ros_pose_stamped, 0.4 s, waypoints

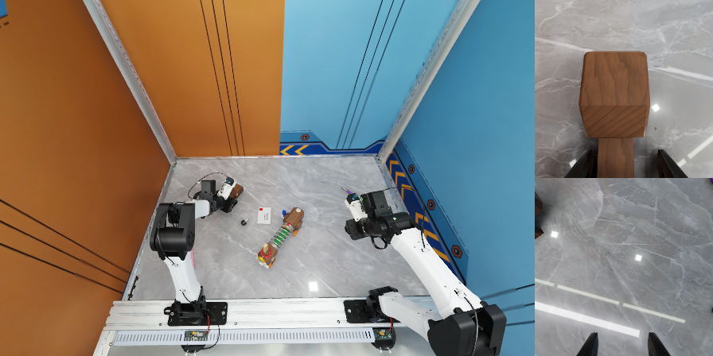R 248 -253 141, 41 11 -91, 26 -97 0, 40. L 465 232 15, 58 -39 -71, -55 -84 1, 51. Camera -113 53 892, 63 0 -78, -1 -100 -2
right_pose: {position: {x: 0.2480, y: -0.2527, z: 0.1412}, orientation: {x: -0.968, y: -0.128, z: -0.213, w: 0.029}}
right_gripper: {position: 0.0399}
left_pose: {position: {x: 0.4649, y: 0.2317, z: 0.0145}, orientation: {x: 0.888, y: -0.261, z: 0.361, w: 0.112}}
left_gripper: {position: 0.0506}

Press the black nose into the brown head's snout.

right_pose: {position: {x: 0.2479, y: -0.2525, z: 0.1413}, orientation: {x: -0.968, y: -0.129, z: -0.213, w: 0.029}}
right_gripper: {position: 0.0401}
left_pose: {position: {x: 0.4739, y: 0.2328, z: 0.0205}, orientation: {x: 0.886, y: -0.260, z: 0.369, w: 0.108}}
left_gripper: {position: 0.0467}
